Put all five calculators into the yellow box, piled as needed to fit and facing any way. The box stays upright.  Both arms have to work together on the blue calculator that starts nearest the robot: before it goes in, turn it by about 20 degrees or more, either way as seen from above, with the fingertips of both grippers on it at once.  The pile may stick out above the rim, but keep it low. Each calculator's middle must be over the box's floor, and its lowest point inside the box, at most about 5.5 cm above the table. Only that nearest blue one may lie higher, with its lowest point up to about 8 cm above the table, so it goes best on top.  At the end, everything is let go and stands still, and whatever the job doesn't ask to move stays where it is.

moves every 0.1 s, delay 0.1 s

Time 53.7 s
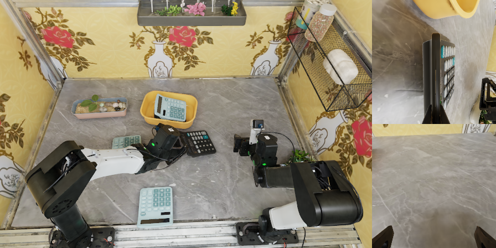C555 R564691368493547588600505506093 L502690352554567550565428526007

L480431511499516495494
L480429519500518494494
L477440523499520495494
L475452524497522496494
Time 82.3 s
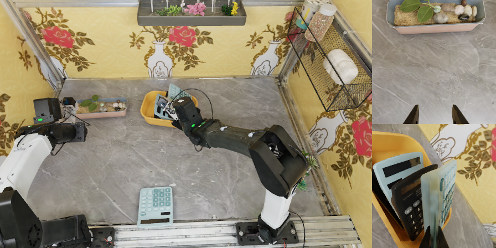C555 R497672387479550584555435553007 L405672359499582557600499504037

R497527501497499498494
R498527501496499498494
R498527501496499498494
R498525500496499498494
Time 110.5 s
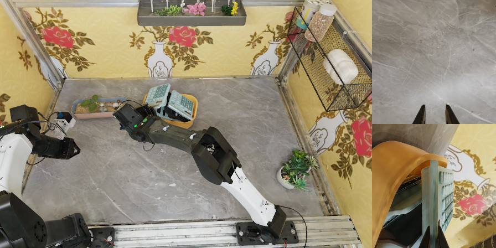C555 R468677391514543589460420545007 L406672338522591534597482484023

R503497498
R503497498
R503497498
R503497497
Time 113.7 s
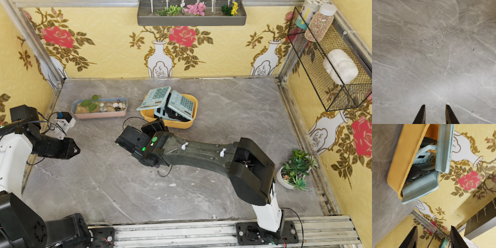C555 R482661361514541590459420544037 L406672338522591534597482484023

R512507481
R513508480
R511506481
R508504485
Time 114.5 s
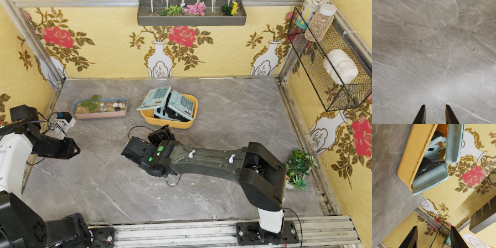C555 R488663354515541590460419544037 L406672338522591534597482484023

R505507490
R504506492
R503505493
R502504493
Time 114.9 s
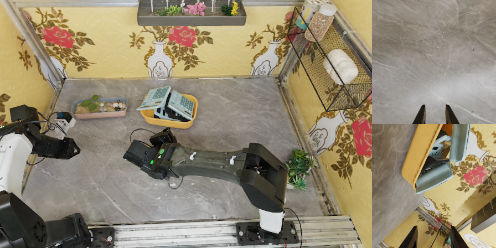C555 R489664353515542590460420544037 L406672338522591534597482484023

R501503493
R501502493
R501502494
R501502494
R501502494
R501502494
R501502494
R501502494
R501503495
R502503496
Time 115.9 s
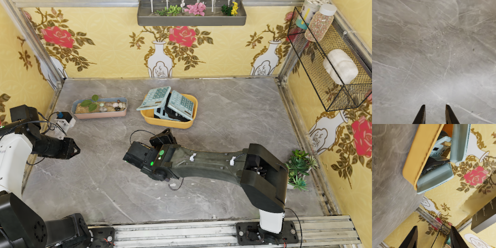C555 R489665352515542590460420544037 L406672338522591534597482484023

R502503498
R502502499
R502502499
R501502499
R501502499
R501502499
R501502499
R501502499
R501502499
R501502499
R501502499
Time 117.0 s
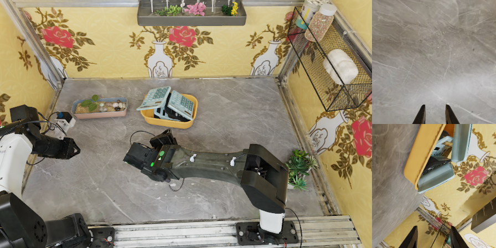C555 R489665352515542590459420544037 L406672338522591534597482484023

hold
hold
hold
hold
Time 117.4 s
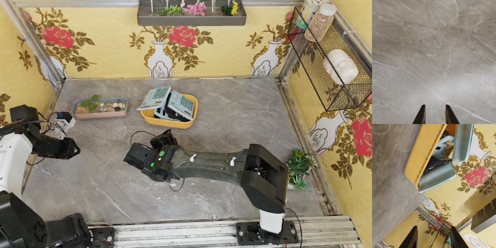C555 R490665351515542589458421544037 L406672338522591534597482484023

hold
hold
hold
hold
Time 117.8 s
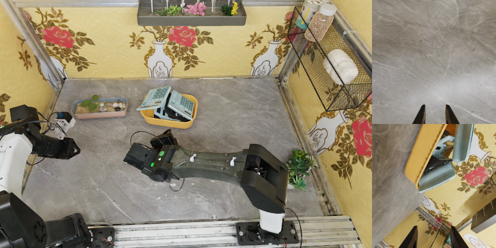C555 R490665351515542589458421544037 L406672338522591534597482484023

hold
hold
hold
hold
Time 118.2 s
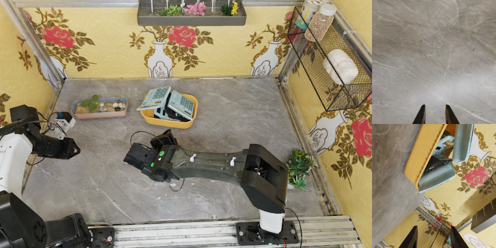C555 R490665351515542589458421544037 L406672338522591534597482484023

hold
hold
hold
hold
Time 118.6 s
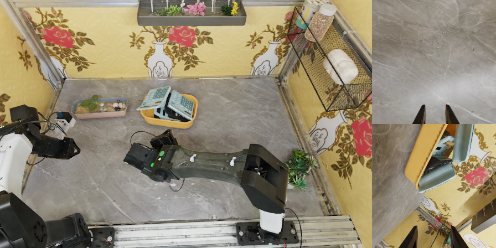C555 R489665351515542589458421545037 L406672338522591534597482484023

done
